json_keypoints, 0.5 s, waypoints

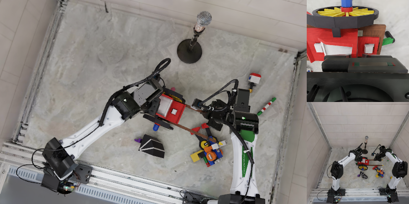R 371 -186 155, 9 48 -87, -98 18 0, 10. L 362 16 150, 21 -31 -93, 16 95 -28, 15. Camera 236 -15 1139, 13 3 -99, 24 -97 0
{"right": {"points": [359.9, -244.1, 259.3, 385.2, -188.8, 154.8, 355.8, -183.4, 154.8]}, "left": {"points": [336.4, 53.7, 261.0, 364.5, 32.7, 144.9, 358.9, -0.3, 154.8]}}

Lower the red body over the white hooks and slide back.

{"right": {"points": [359.8, -246.5, 259.3, 380.2, -190.3, 154.8, 360.5, -186.6, 154.8]}, "left": {"points": [338.8, 57.1, 259.8, 364.7, 38.2, 142.9, 359.2, 6.0, 151.8]}}
